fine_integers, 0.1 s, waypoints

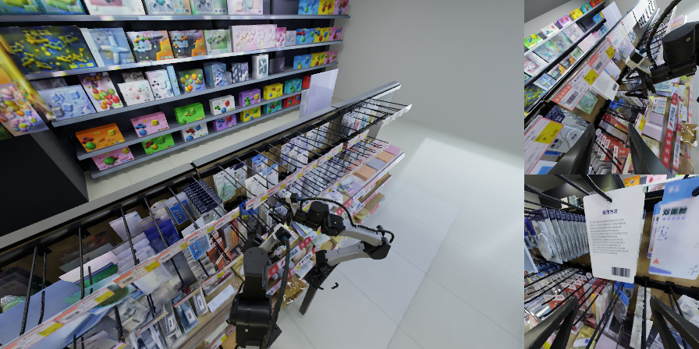R 244 -89 428, 92 38 4, 38 -93 -1, 93. L 128 85 541, 65 -74 -18, -67 -44 -60, 46. Camera -133 322 1082, 58 -51 -64, -66 -75 0
24432,-8903,42782,-19581,-3758,-20428,9320,12831,8525,54086,16910,-15893,19282,4640

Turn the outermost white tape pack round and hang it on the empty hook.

24346,-8723,43836,-18996,-3784,-20706,9320,12402,6831,57365,15045,-16710,20927,4509
